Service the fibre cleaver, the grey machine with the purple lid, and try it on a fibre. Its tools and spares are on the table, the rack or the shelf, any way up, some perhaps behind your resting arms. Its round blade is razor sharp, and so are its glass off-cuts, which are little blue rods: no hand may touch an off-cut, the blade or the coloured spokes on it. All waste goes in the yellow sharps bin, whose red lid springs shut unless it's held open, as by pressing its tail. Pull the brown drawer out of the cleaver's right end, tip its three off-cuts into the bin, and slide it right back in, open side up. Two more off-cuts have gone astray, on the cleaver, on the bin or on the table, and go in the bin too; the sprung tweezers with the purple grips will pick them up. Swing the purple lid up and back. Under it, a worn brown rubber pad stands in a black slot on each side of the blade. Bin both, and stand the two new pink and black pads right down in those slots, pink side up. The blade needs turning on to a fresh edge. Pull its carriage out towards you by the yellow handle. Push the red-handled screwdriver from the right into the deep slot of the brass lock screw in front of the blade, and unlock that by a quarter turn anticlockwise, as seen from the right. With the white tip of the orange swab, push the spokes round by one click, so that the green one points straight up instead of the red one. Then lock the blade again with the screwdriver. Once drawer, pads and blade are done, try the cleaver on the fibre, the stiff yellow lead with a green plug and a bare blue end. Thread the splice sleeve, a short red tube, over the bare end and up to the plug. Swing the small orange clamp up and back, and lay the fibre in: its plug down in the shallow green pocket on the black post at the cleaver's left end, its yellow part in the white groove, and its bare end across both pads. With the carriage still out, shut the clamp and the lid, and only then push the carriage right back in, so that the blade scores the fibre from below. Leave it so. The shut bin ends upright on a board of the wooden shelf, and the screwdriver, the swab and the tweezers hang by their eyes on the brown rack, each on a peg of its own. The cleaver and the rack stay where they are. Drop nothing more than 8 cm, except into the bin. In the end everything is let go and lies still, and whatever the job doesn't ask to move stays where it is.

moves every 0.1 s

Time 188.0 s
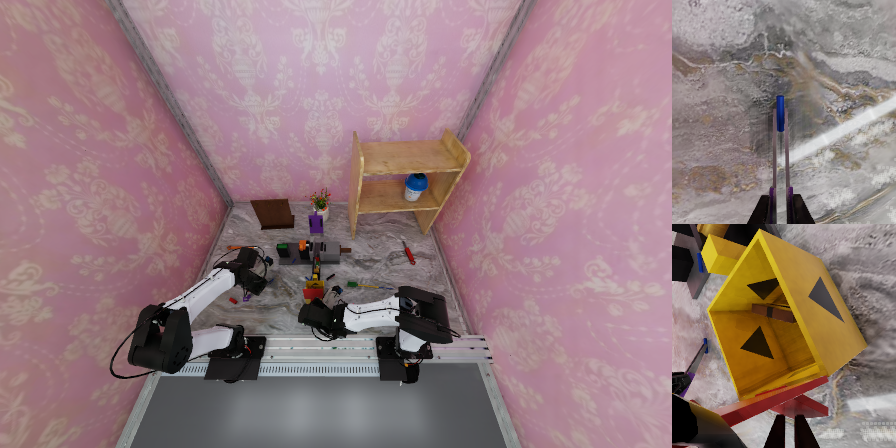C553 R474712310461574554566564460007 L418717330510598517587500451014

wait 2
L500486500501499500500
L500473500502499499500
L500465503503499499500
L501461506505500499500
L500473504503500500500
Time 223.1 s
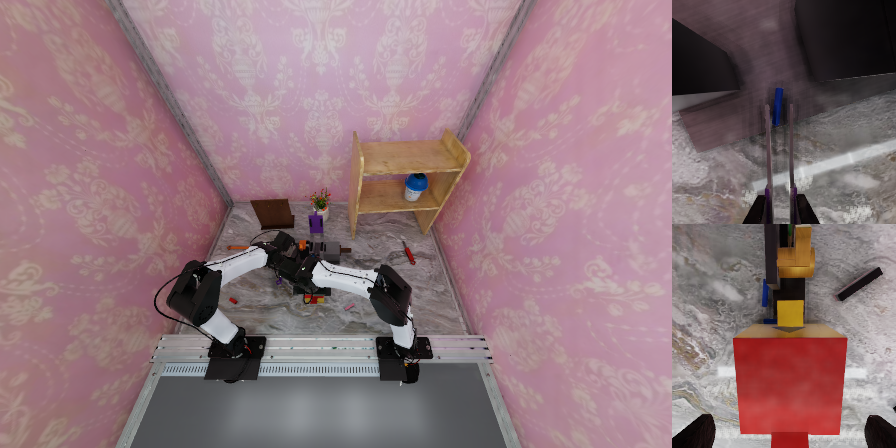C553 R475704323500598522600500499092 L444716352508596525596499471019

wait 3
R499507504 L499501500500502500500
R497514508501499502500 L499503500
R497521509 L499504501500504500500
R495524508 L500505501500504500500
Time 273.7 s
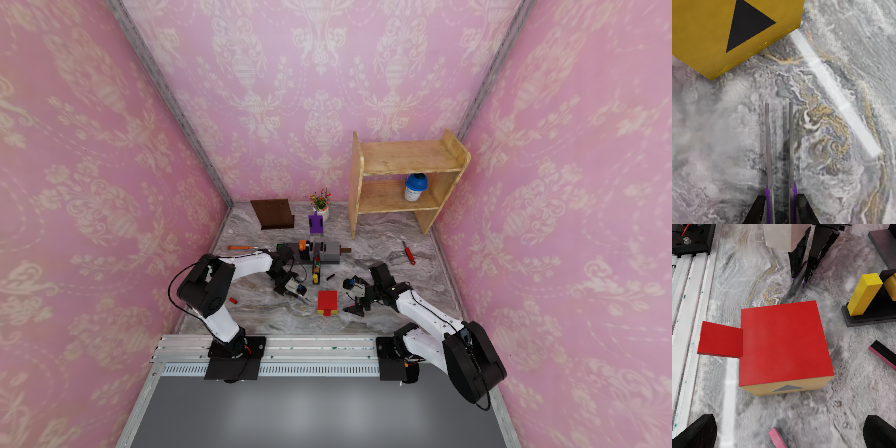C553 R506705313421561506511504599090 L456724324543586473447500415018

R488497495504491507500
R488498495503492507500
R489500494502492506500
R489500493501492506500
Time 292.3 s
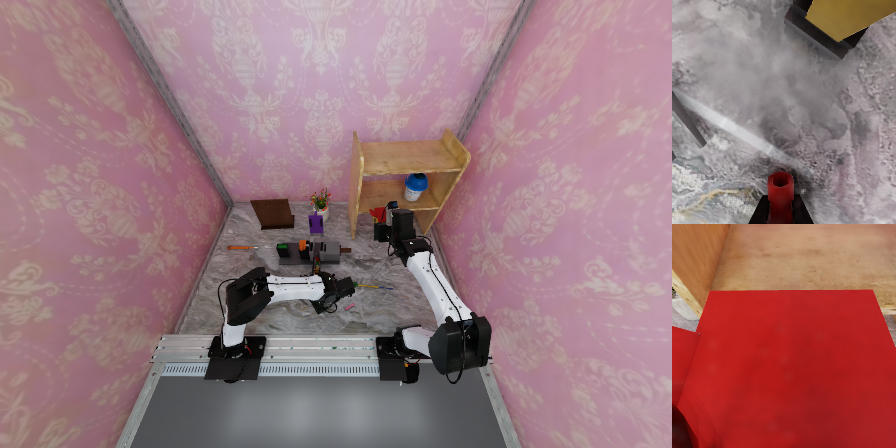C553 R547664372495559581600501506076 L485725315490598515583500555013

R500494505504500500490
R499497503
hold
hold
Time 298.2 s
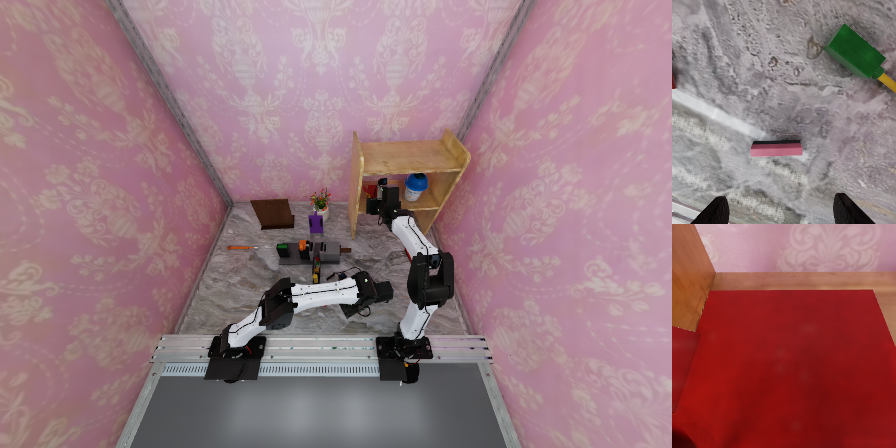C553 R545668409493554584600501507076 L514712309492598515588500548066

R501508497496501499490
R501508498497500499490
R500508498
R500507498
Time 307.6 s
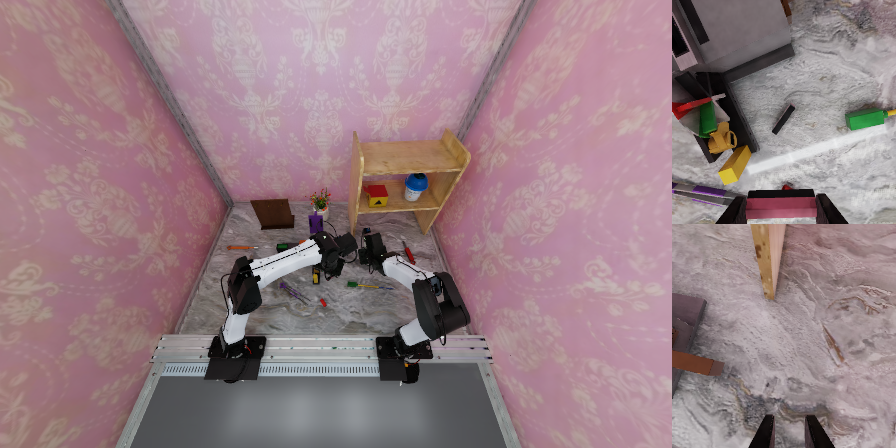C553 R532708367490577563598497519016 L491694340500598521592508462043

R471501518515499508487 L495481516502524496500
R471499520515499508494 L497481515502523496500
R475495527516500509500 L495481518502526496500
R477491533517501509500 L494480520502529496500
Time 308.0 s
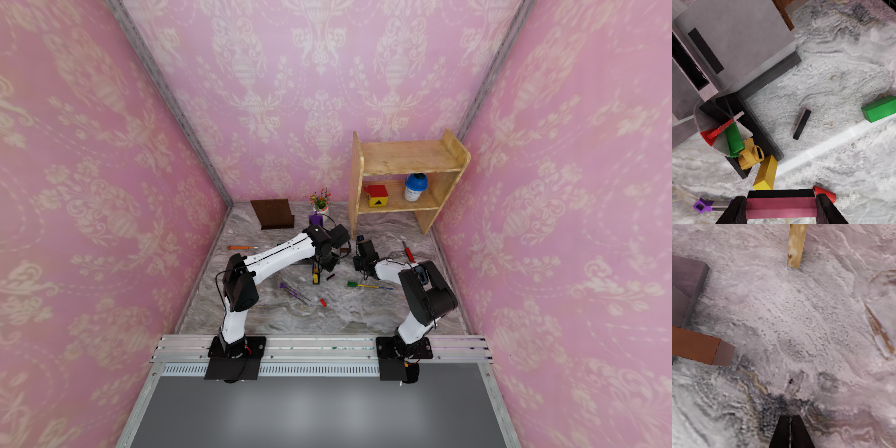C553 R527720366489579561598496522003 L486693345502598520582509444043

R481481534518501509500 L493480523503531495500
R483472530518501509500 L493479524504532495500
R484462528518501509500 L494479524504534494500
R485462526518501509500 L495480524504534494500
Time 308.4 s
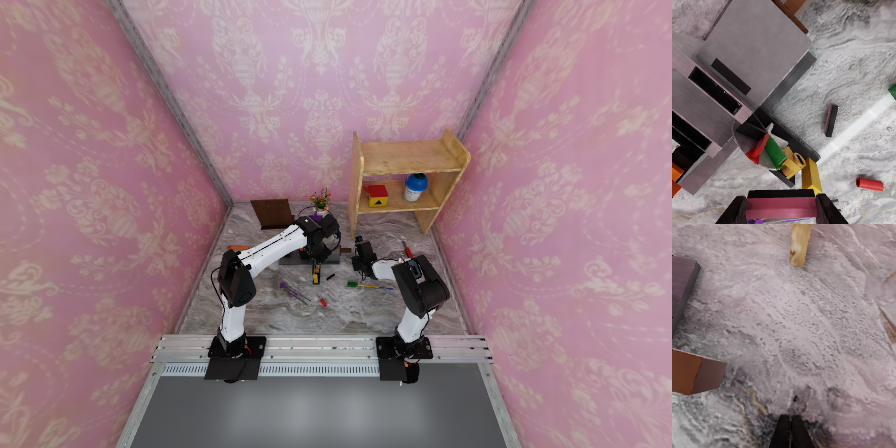C553 R526723368489578562598497521003 L480692353505598517565510424043

R486464524516501509500 L496481525504535494500
R486464523516501509500 L497481527505535494500
R487466521515500508500 L498484527505535494500
R489469519513500506500 L498490526504535495500
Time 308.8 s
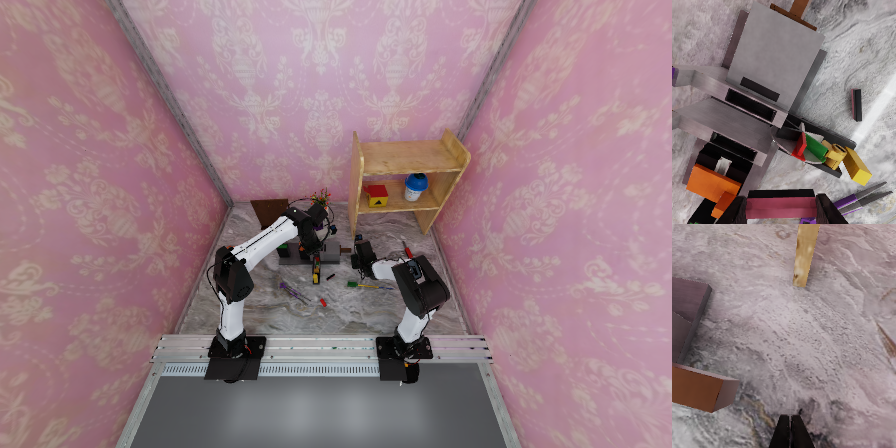C553 R524720370487574566598499520003 L474689362512598517541511409043

R492474516511500505500 L497497525503535497500
R494481512508500504500 L496502524502535497500
R497489508505500502500 L501501515501527497500
R498493505 L504503511500522496500
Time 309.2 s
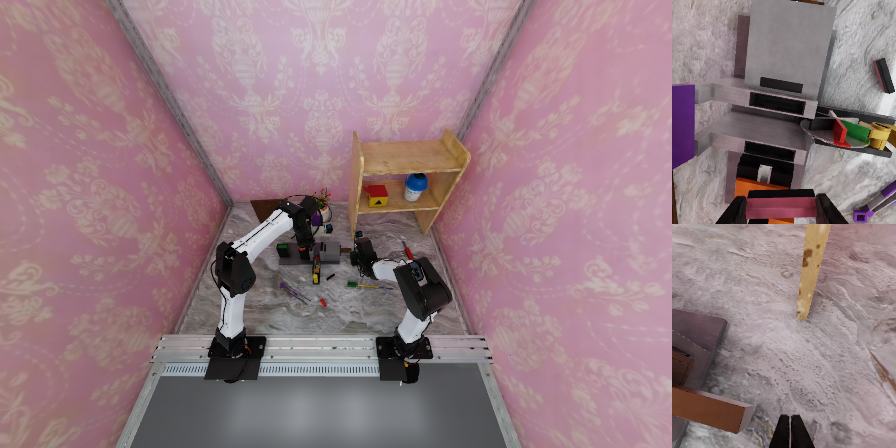C553 R523715374485568572598500520003 L470691370514598514516512402043

R499497503 L508505509499518496500
L508507509498515495500
L508505508498510495500
R501502499 L507504505497507495500
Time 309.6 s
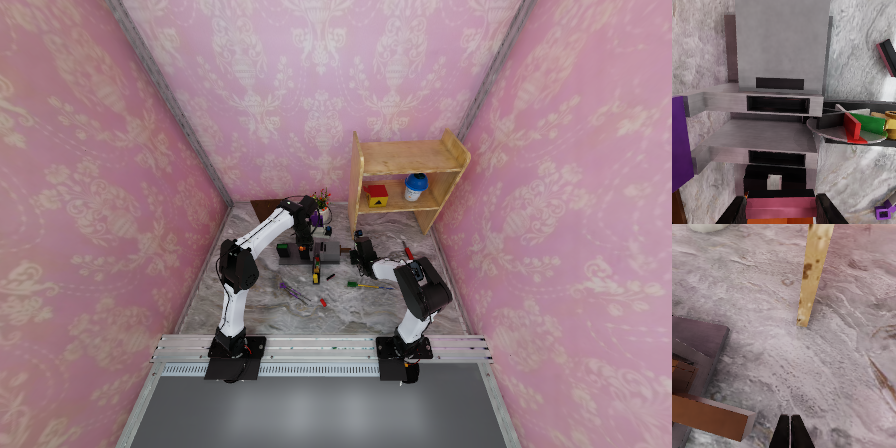C553 R522714374485567573598501520003 L469695372515598510504509401043

R501502499 L510501504498505495500
R501502499 L511502503498504495500
R501502499 L510504503497503495500
R501502499 L509505503497503495500
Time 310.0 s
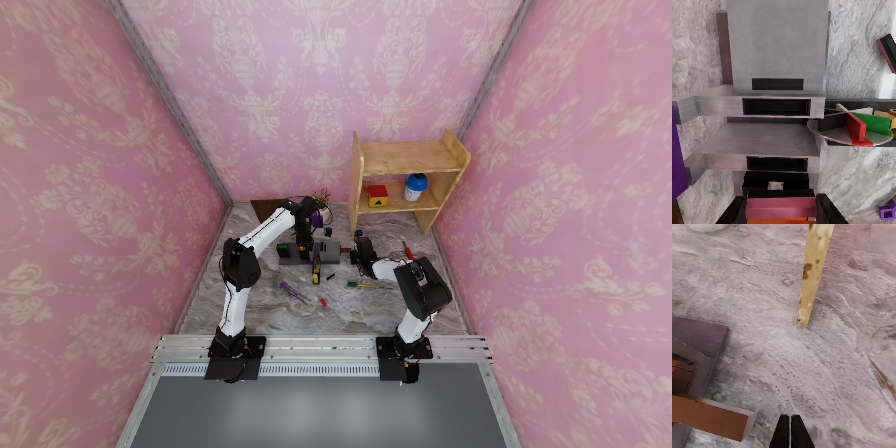C553 R522714374485567573598501520003 L469697372515599507502507400043

R501502499 L509504504497502495500
R501502499 L509502503498502495500
R501501499 L510498502498502495500
R501502499 L510496502499502494500
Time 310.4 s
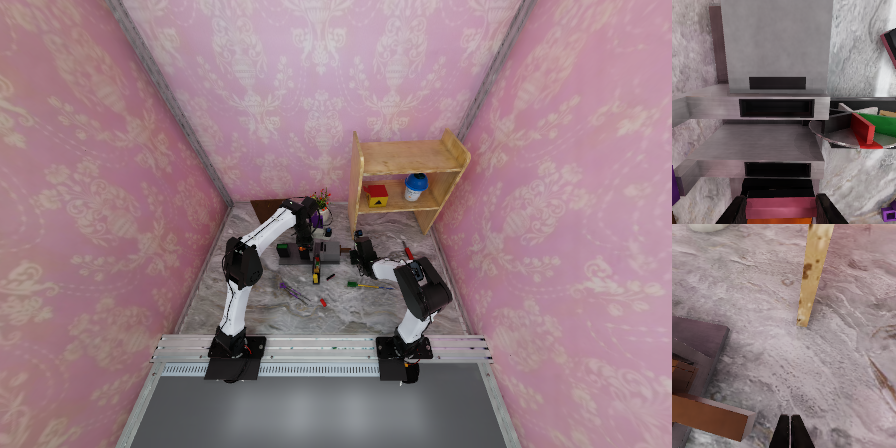C553 R522714374485567573598501520003 L468699373514599505501505400043

R501502499 L511495502499502494500
L510496501499502494500
L510496501500502495500
L509497501500501495500
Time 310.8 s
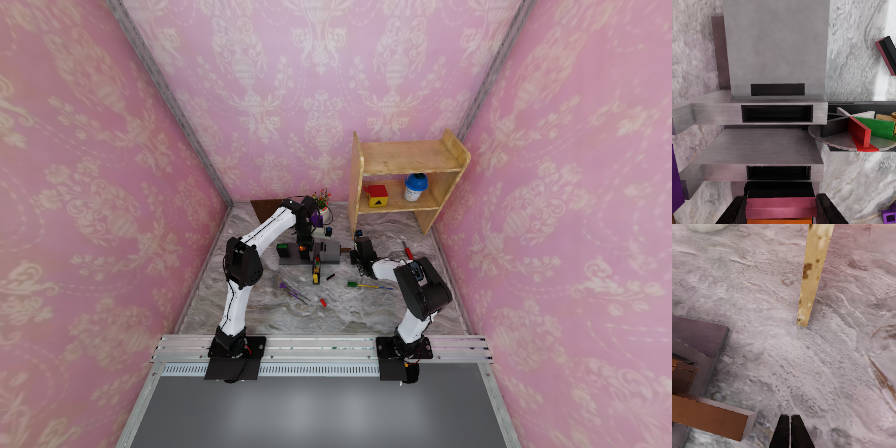C553 R523714374485567573598501520003 L470698373517599504500504400043

L506498501500501497500
L505499502
L503499502
hold
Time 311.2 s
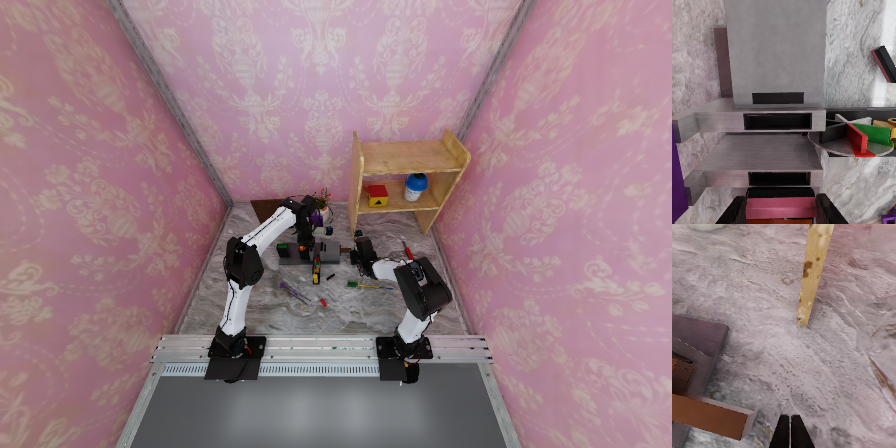C553 R523714374485567572598500520003 L471698373519598504500504400043

hold
hold
R496497502 L499504501499500501500
R492494504500502501500 L498508501498500501500
R489494504 L498511502497500501500
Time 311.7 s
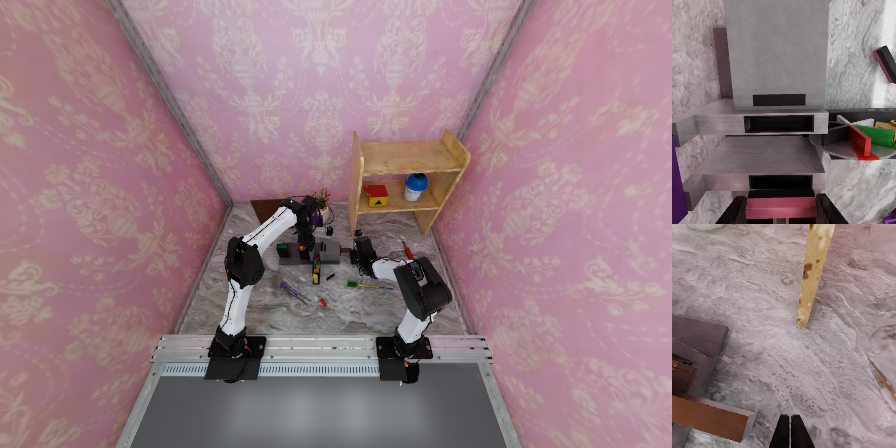C553 R522713375485567573598500520003 L471699373519598503500503400043

R486495503 L497512502497500501500
R487500500 L497507502
R489503499 L497503500
R489504500 L498499500
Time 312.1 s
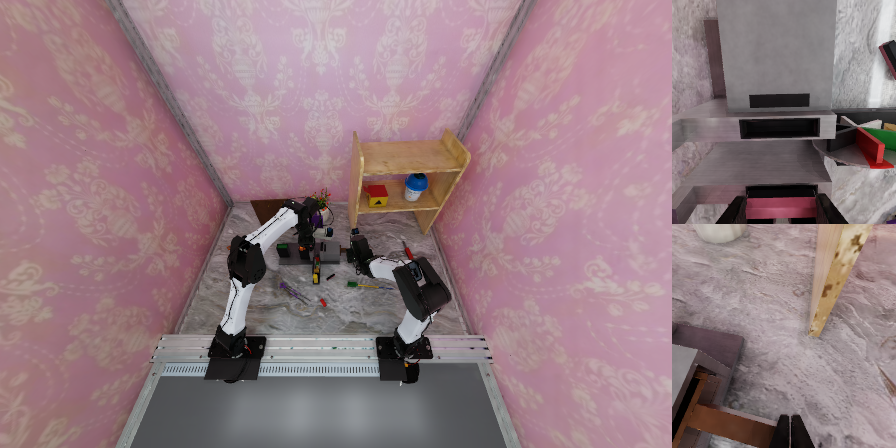C553 R518711375485566574598500520003 L471702374518598501499501400043

R489505500 L499498500
R490506500 L498498500
R492506499 L498498500
R495506500 L498499500
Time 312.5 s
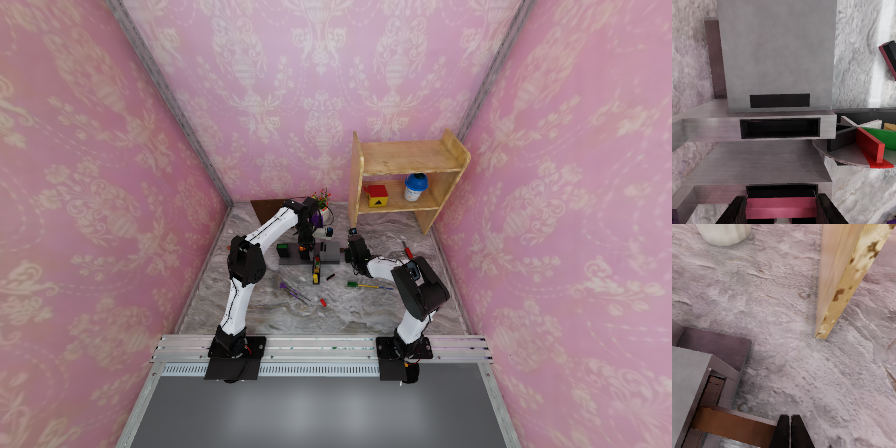C553 R516711375485566574598500519003 L471702374518598501499501400043

R497509498
R498511497
R499512495
R499512495
R499512495
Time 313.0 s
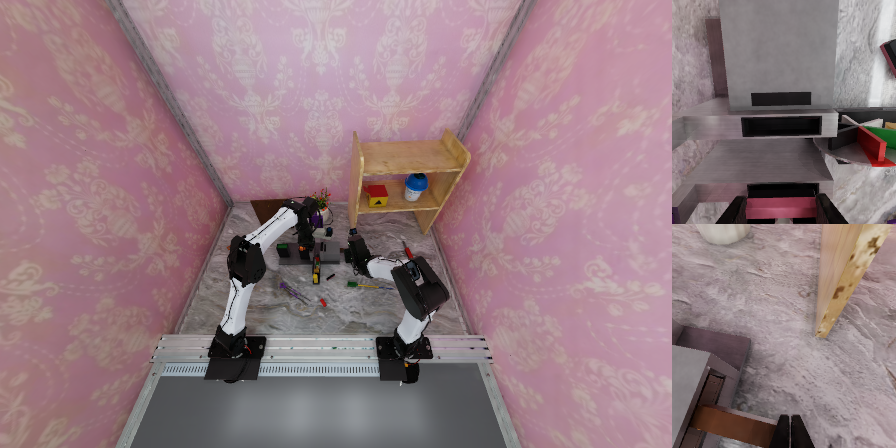C553 R517712375485566574598500519003 L470702374518598501500501400043

R499511496
R498511496
R498511496
R499510496
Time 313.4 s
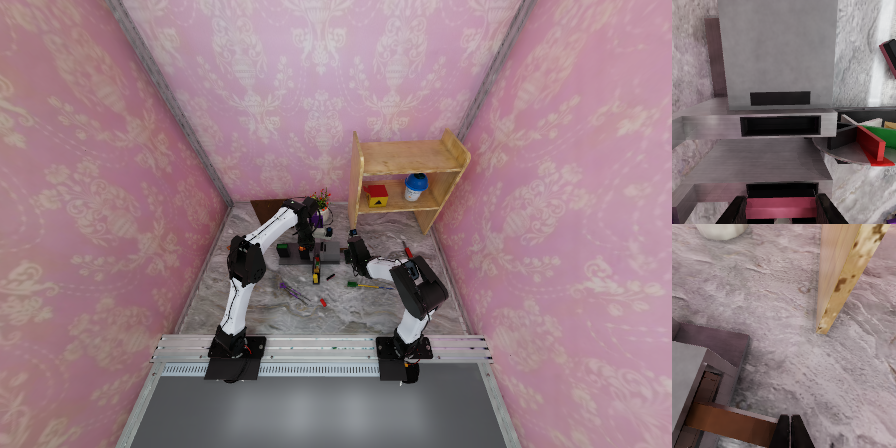C553 R517713375486567573598500519003 L470702374518598501500501400043

R498506497
R498502499
R498500500
R498500500
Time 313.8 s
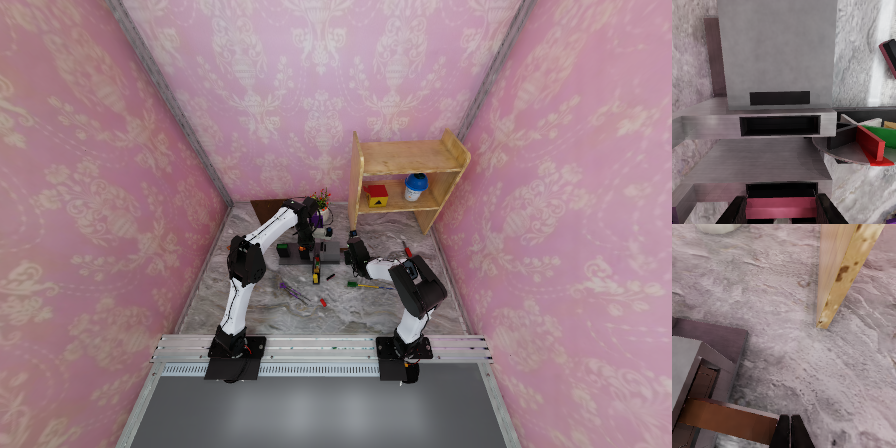C553 R517714374486567573598500518003 L470702374518598501500501400043

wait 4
R506494495500497500506 L500501500499500500500
R514489490501496500506 L500502499
R505489478500492499520 L500504500
R492486471499489499518 L500505500499500501500
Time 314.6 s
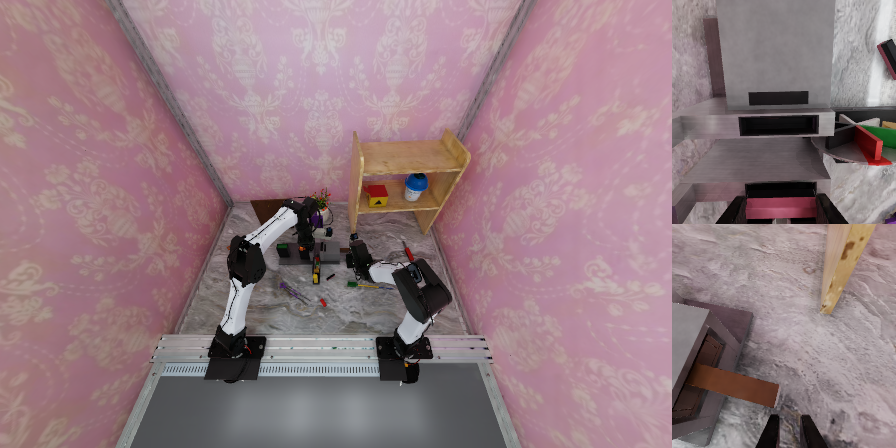C553 R517714369483568571597501523018 L470702374518598500500500400043

R483488469498488498510 L500506500
R477491465497487497513 L500506500
R477493462497487497512 L500506500
R481492464497489497507 L500506501
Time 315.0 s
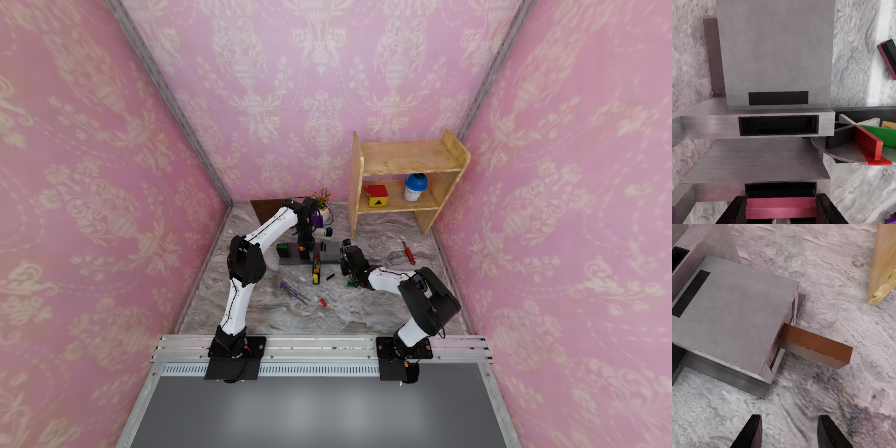C553 R508712359473569567593501537035 L470702374518598500500500400043

R482490464498489497513 L500506500
R482489465498489498513 L500506500
R483490465498489497507 L500506500
R486494469497491497519 L500506500
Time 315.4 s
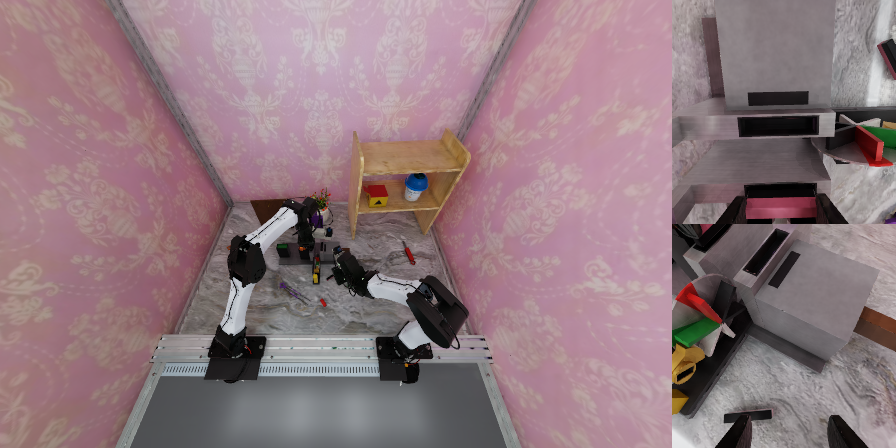C553 R499709348464570562587501550051 L470702374518598500500500400043

R489497474497492497518 L500505501
R492499479498494497510 L500502501
R496498484499496498500
R499500492
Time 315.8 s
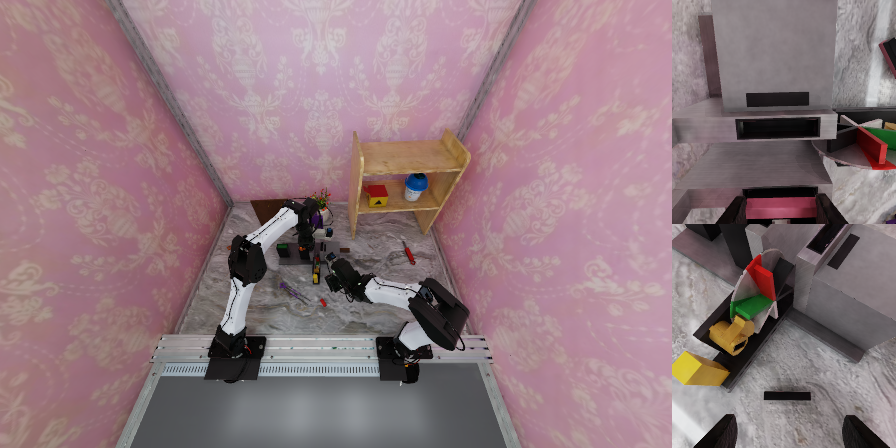C553 R494710341460572556582501557065 L470703374517598499500499400043

R503503498
R504505502
R503506503
R502508504
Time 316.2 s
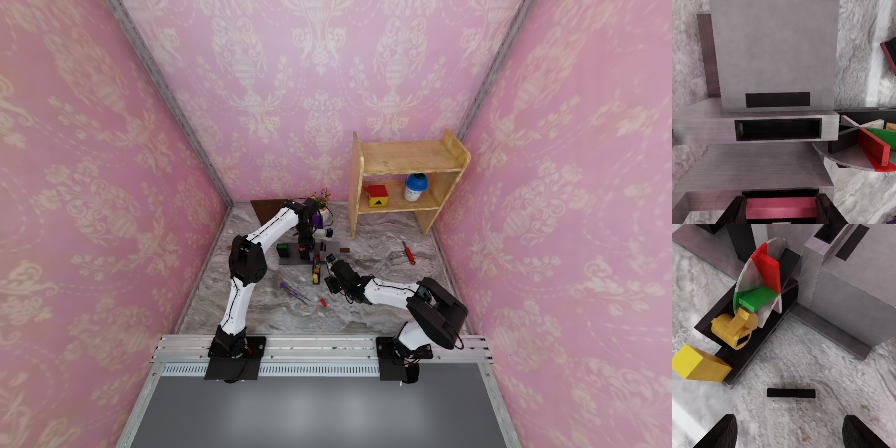C553 R494712341460573556582501557065 L470704374517599499500499400043

R502508504
R501507504 L500498500
R502504504 L500497500
R502501503 L500498500
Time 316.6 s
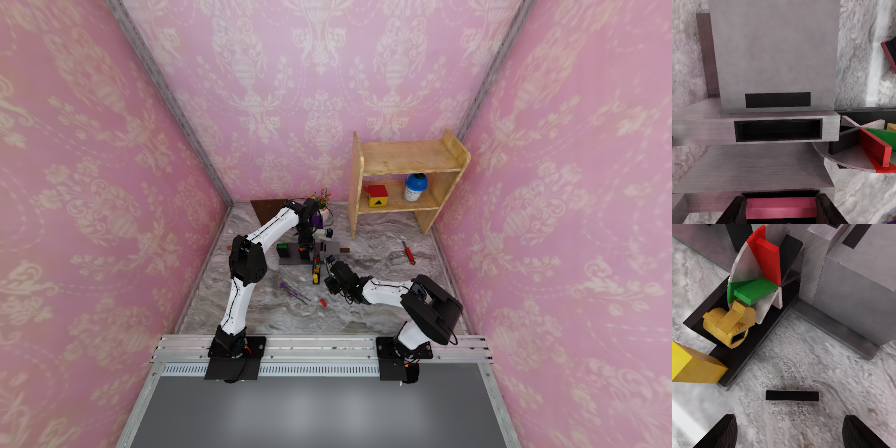C553 R493714341460573556582501557065 L470704374517599499500499400043

R503499503 L500498500
R503499503 L500498500
R504500502 L500498500
R504500502 L500498500
R504500502 L500498500
R504500502
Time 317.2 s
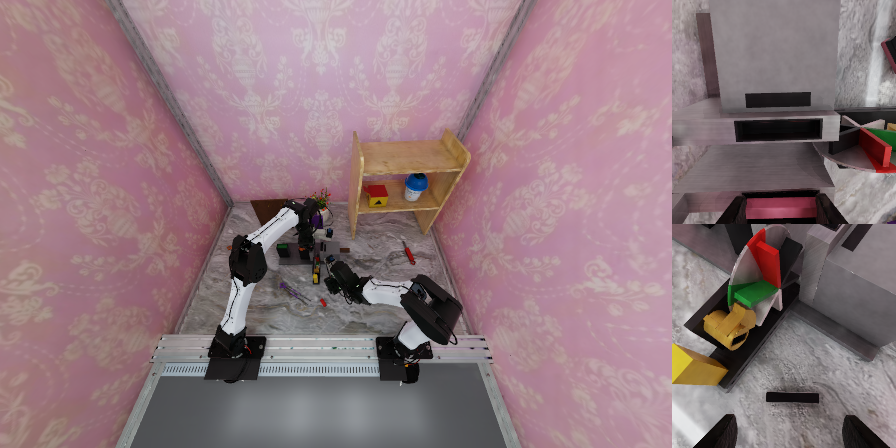C553 R493714341460572556582501557065 L470704374517599499500499400043

R503500502
R503500501
R502499501
R502499501
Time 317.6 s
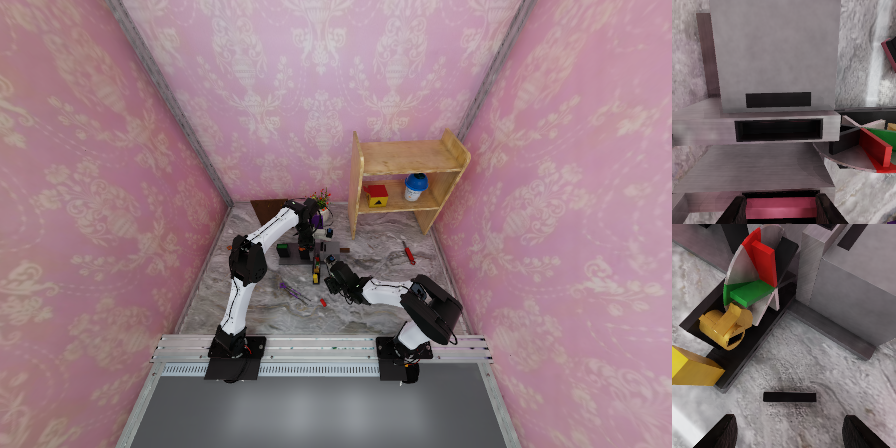C553 R494714342461572557583500556065 L470704374517599499500499400043

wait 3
R500506506501501501500 L501500501
R499513512502503503500 L501501502501500499500
R499521514501503502495 L501503501
R498524512501502502495 L500504500
R496515509 L500503498
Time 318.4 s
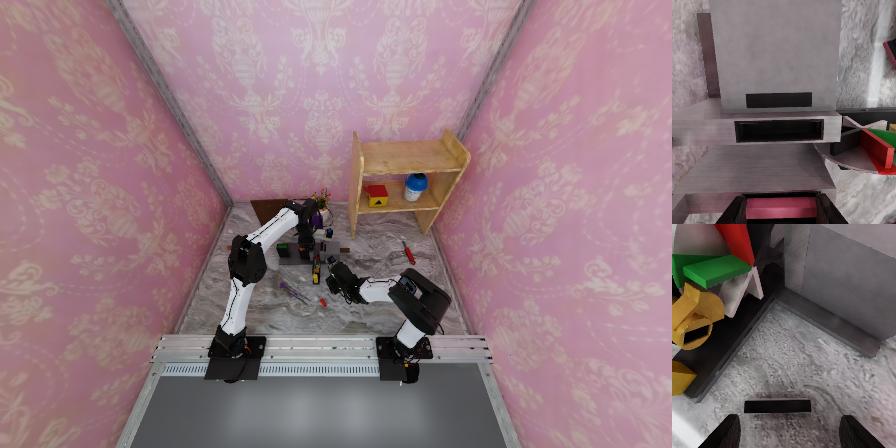C553 R495721344463573557584500554061 L470704374517598500500500400043

R491506511503500503500 L500503499
R489501512503500504500 L500503499
R489500512502500503500 L500503499
R490497512503500503500 L500503499
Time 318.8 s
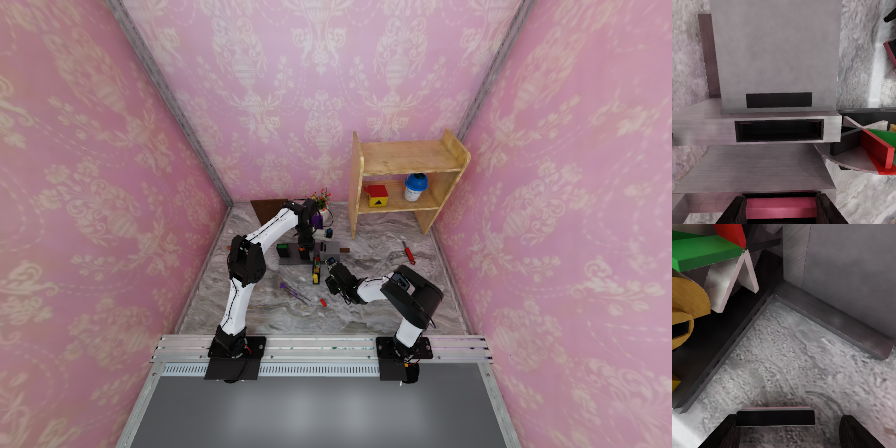C553 R494724345463573557584500554061 L470704374518598500500500400043

R490493511503500504500 L500503498
R492495507502499503500 L500503498
R494498503 L500503498
R495501501500499501500 L500503499
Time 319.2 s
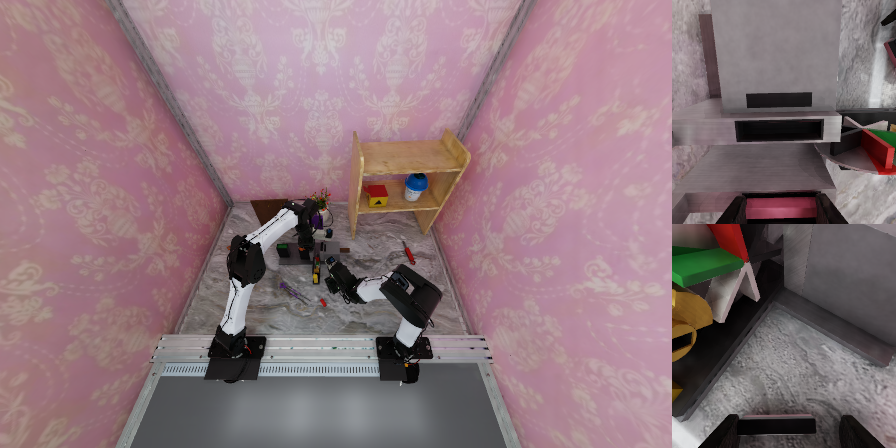C553 R493724345462572558584500554061 L470704374518598501500501400043

R496503498 L500503499
R497504497499498500500 L500503499
R497504498 L500503499
R498504498 L500503499
R498504498 L500503499
R498504498 L500503499
R498504498 L500503499
R498504498 L500503499
R498503499 L500503499
R498501499 L500503499
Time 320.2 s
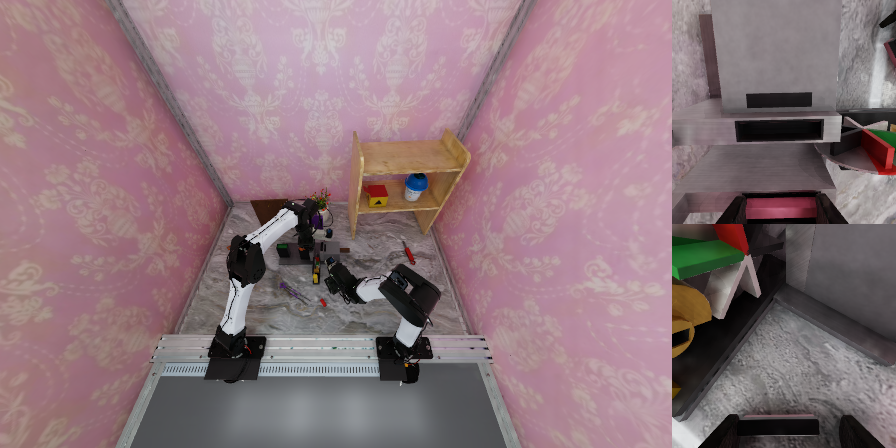C553 R493725345462573558584501554061 L470704374518598501500501400043

L500502499
L500503499
L500502500
L500502500
L500502500
L500498500
L500493501
L500493501
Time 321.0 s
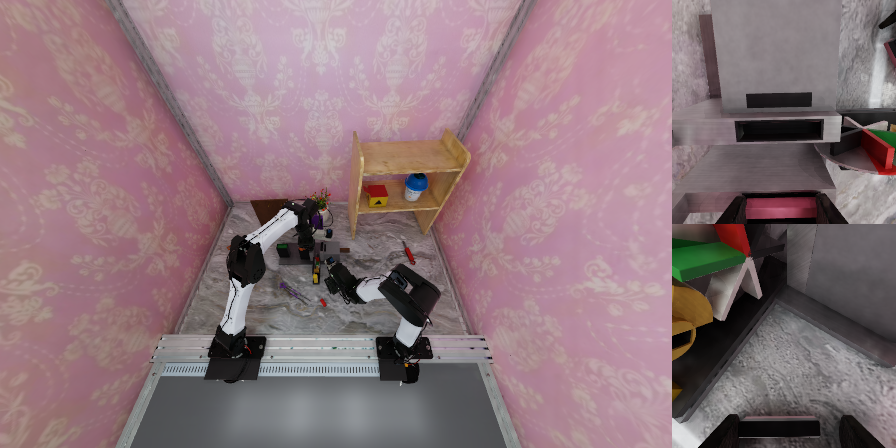C553 R493725345462572558584501554061 L470704374518598500500501400043

L500493501
R500500499500500500477 L500497500501500500514
R500500499500500500477 L500501500500500500511
R500501499500500500488 L500501500500500500507
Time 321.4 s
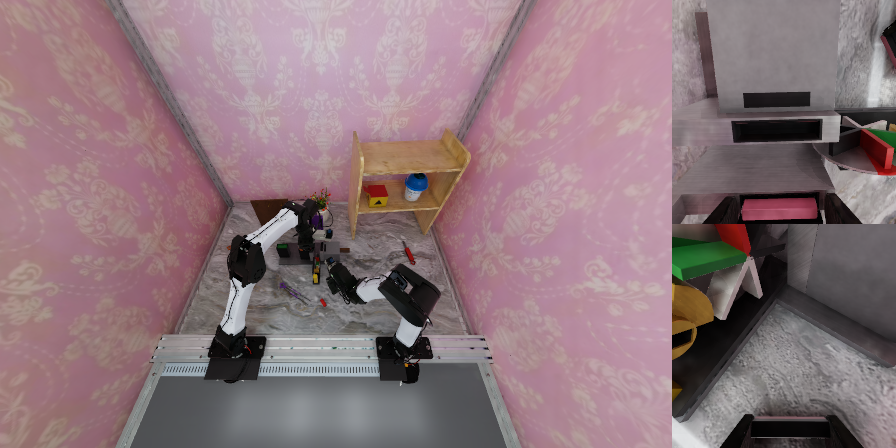C553 R493725345462572558584501555043 L470705374517598500500500400055

R500500500500500500495
R500500500500500500495 L498489498498499501500
L496480494495498503500
R500500500500500500506 L498466491496493502500
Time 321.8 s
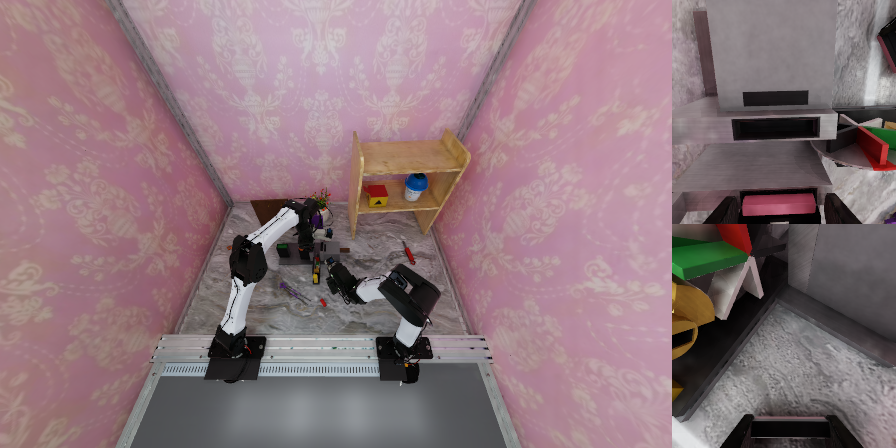C553 R493725345462572558584501555043 L470703374516599498500498400054

L500456488498489501500
L500456485499487500500
L499465484498482501500
L498472483498478502500
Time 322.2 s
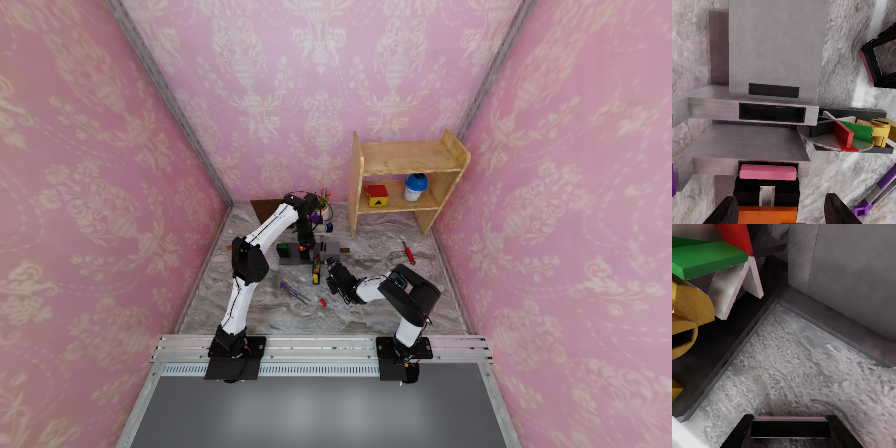C553 R493725345462572558584501555043 L470696371515599496513494401054

L496472483498474501500
L494468485500472501500
L492466486501471501500
L493467487502471501500
